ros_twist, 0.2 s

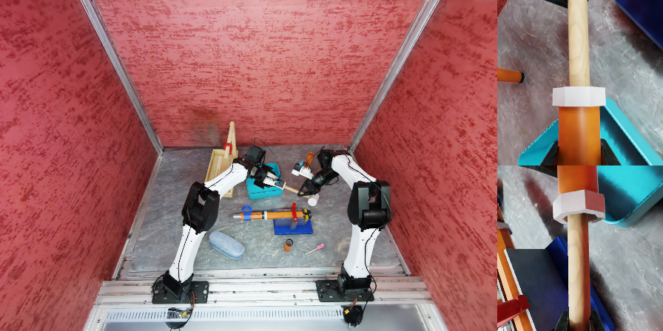R 365 -186 109, -13 62 -78, 74 -46 -49, 15. L 430 -73 107, 12 -68 -72, -73 43 -53, 28. Camera -116 51 888, 64 0 -77, -1 -100 0

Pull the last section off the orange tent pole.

right_twist: {linear: {x: 0.016, y: 0.025, z: 0.001}, angular: {x: -0.01, y: -0.01, z: 0.00}}
right_gripper: {position: 0.000}
left_twist: {linear: {x: 0.000, y: 0.000, z: 0.000}, angular: {x: 0.00, y: 0.00, z: 0.00}}
left_gripper: {position: 0.000}
